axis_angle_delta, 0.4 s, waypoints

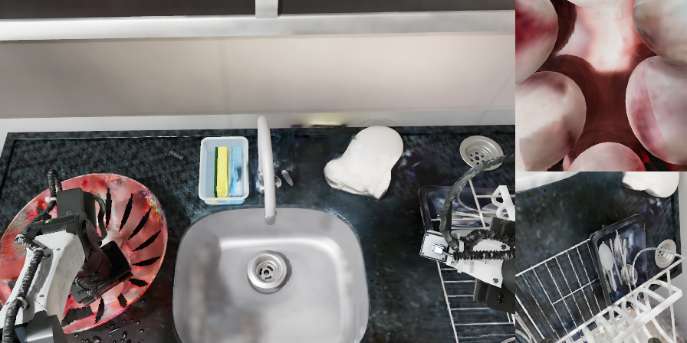R 276 -283 312, 47 -3 -88, 85 -26 46, 56. L 329 297 38, 0 -1 -100, 57 -82 0, 47. Camera 77 19 912, 49 0 -87, -2 -100 -1

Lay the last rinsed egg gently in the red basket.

right position: 0.0 0.0 0.0; rotation: 0.14 0.08 -0.99 0.1; gripper: 5.6
left position: 0.2 0.0 -0.4; rotation: 0.63 0.77 0.00 0.1; gripper: 4.2
